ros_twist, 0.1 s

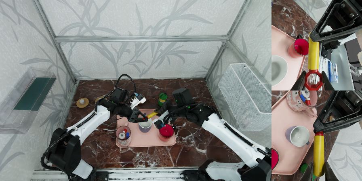R 269 -63 242, 37 64 -68, 53 46 71, 18. L 244 6 222, -16 -89 -42, -73 -18 66, 28. Camera -116 57 889, 64 -1 -77, -1 -100 0

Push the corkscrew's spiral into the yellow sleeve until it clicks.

right_twist: {linear: {x: 0.000, y: 0.000, z: 0.000}, angular: {x: 0.00, y: 0.00, z: 0.00}}
right_gripper: {position: 0.000}
left_twist: {linear: {x: -0.025, y: 0.018, z: -0.007}, angular: {x: 0.07, y: 0.11, z: 0.06}}
left_gripper: {position: 0.000}
